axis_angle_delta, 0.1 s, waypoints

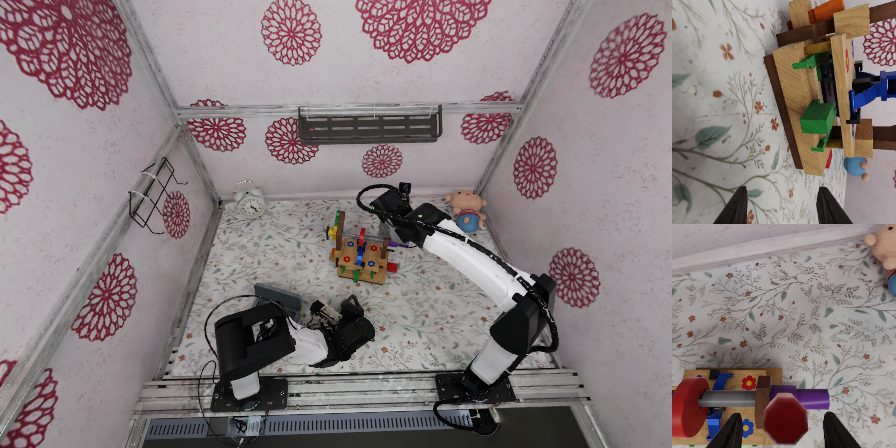R 379 -120 269, 68 -17 -71, -24 -97 0, 45. L 235 17 60, 88 -22 -42, 33 -35 87, 41. Camera -133 65 891, 64 -1 -77, -3 -100 -1

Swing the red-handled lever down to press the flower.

right position: 1.0 -0.4 -0.8; gripper: 4.4
left position: 0.0 0.0 0.0; rotation: 0.13 0.44 -0.89 0.6
